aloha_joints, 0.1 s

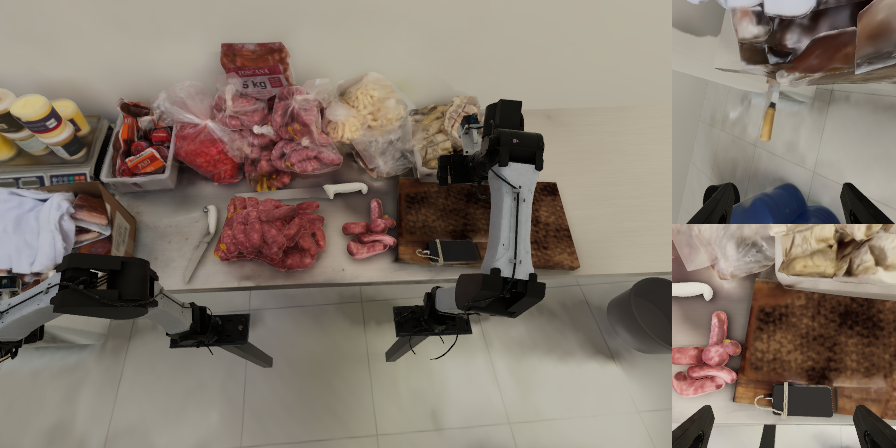R joints -12 76 97 -83 -5 -12, 277 -353 304, 47 -1 -88, 1 -100 1, 95. L joints 102 87 65 -31 30 85, 4 709 169, 39 61 -69, 24 -79 -56, 70. Camera -190 -36 915, 49 -2 -87, -4 -100 -1
[1.779, 1.527, 1.132, -0.533, 0.529, 1.478, 0.74, -0.203, 1.328, 1.688, -1.443, -0.091, -0.203, 1.00]

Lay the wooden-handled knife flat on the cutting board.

[1.827, 1.752, 1.041, -0.064, 0.617, 1.567, 0.74, -0.203, 1.328, 1.688, -1.443, -0.091, -0.203, 1.00]
